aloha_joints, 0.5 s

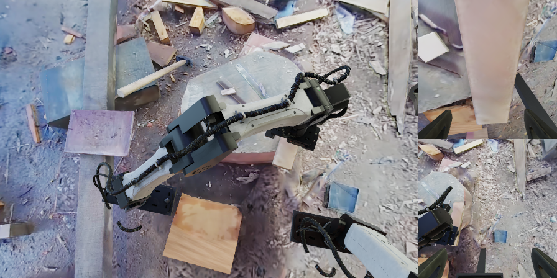R joints -12 76 97 -83 -6 -10, 271 -312 574, 47 0 -88, -1 -100 -1, 94. L joints -56 139 112 -65 9 -45, 232 -128 268, -15 -7 -99, -18 -98 10, 82. Camera 56 3 991, 19 13 -97, 19 -98 -10
[-0.984, 2.424, 1.963, -1.134, 0.165, -0.793, 0.87, -0.217, 1.322, 1.687, -1.453, -0.102, -0.175, 1.00]

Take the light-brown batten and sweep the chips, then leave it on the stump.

[-0.922, 2.088, 1.340, -0.968, -0.305, -0.615, 0.53, 0.153, 1.360, 1.246, -1.256, 0.049, 0.236, 0.90]
